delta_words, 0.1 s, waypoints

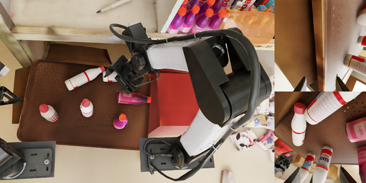R 42 727 248, -45 89 -6, 72 33 -61, 56. L -290 835 198, 74 67 -2, 66 -74 -9, 41. Camera 1184, 16 95 29, 99 -16 0

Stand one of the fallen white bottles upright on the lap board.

R left 49 down 15 away 26 tipnear 4 cw 20 tipright 9 open 1 L right 3 down 1 near 6 tipnear 1 tipright 1 open 1
